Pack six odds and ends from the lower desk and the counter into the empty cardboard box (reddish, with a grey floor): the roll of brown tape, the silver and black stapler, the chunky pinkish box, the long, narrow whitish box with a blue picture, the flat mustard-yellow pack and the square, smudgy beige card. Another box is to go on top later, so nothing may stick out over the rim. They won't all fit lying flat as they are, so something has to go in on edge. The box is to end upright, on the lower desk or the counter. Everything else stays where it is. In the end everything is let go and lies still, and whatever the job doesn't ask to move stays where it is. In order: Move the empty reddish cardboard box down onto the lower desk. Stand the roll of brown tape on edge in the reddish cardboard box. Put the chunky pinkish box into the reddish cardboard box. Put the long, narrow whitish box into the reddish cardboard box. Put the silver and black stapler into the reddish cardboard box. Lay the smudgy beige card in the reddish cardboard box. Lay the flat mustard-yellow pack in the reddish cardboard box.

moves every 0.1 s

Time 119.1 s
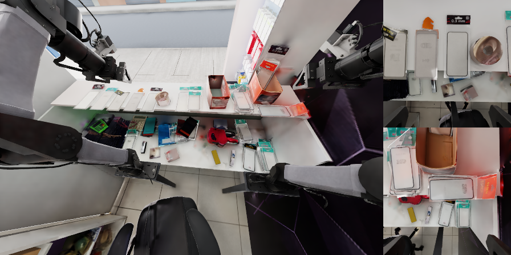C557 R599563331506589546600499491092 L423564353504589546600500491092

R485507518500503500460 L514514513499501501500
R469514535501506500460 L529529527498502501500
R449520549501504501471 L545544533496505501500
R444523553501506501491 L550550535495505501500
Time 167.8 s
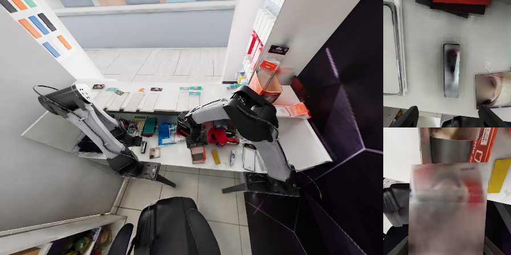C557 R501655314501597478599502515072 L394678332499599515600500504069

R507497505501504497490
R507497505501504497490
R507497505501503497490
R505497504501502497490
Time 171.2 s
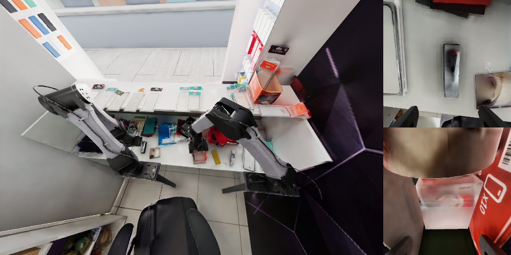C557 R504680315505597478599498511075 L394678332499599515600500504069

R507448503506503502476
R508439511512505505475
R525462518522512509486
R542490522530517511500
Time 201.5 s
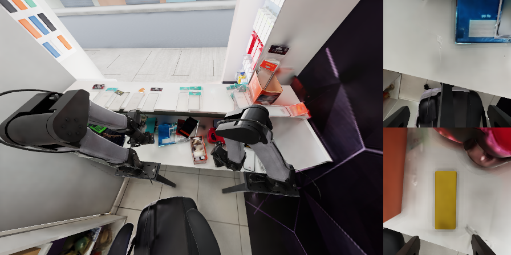C557 R538683306492592537597499523059 L421656324499599510599500516088

L499493510504503500500
L499493510504503500500
L499494509504503500500
L499494509504503500500
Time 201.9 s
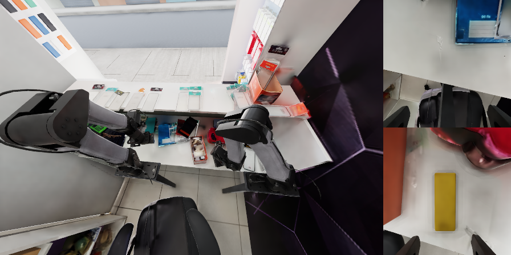C557 R538683306492592538597499522059 L421656324499599510599500516088

L499494509504502500500
L500495507504502500500
L500495506504501500500
L500497504
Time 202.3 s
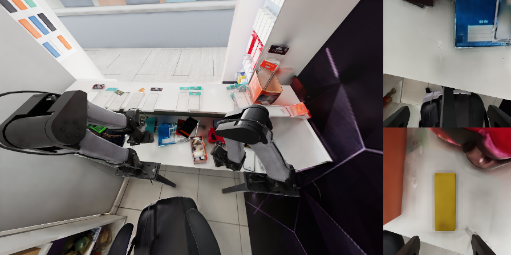C557 R538683306492592538597499522059 L421654326498599513599500513088

hold
hold
hold
R493511506504500504500
R486522512509501508500
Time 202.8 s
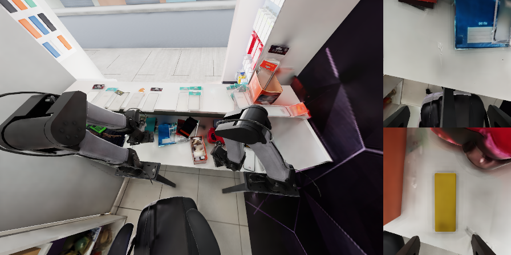C557 R538684306492592538598499522059 L421654326498599514599500513088

R489533511509501506500
R491532509508501505500
R491525512506501505500
R494522512503500504500 L500501498
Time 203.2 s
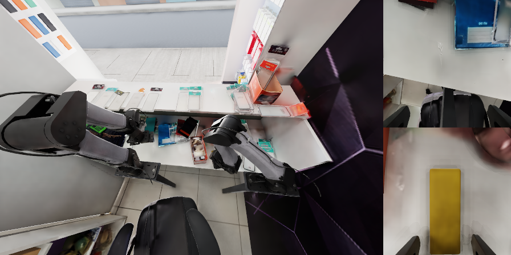C557 R538696307492591541598499522059 L421654326498599514599500513088

R496516510502500503500 L500501498
R500513506 L501501498
R500507503501499501483 L501501498
R501505501500499501483 L501501498
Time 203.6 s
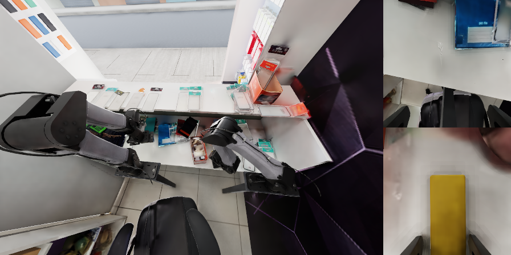C557 R536699309490590543598500521047 L421654326498599514599500513088

R504506499499499499460
R505506498499499499460
R506506498499499499462
R506507497498499498462
